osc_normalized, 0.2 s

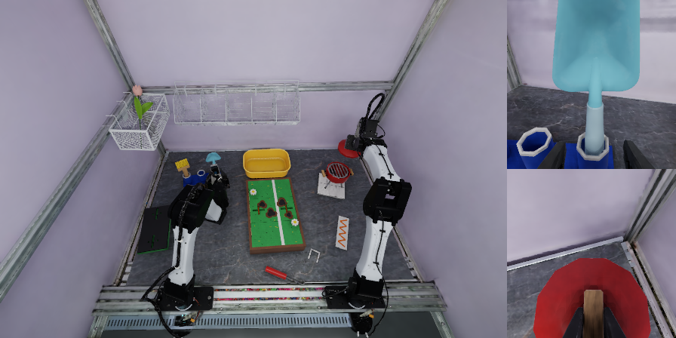R 620 -432 175, 74 -20 -65, -28 -96 -3, 14. L 513 238 94, 97 26 -2, 26 -97 -1, 47. Camera -118 54 877, 64 0 -77, -1 -100 -1

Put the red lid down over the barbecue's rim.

[-0.180, 0.121, 0.095, 0.013, 0.023, -0.057, 1.00, 0.000, 0.000, 0.000, 0.000, 0.000, 0.000, -0.04]
